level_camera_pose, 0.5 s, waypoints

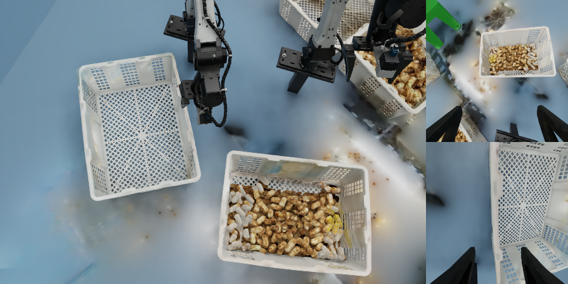R -5 1060 462, -26 95 -17, -94 -29 -20, 59. L 416 741 403, 4 77 -64, -99 13 10, 94. Camera 1297, 6 95 30, 100 -6 0
R499765366474595483406471480059 L604685351504577436401513510094

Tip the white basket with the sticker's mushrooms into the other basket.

R499762369474596487406471481060
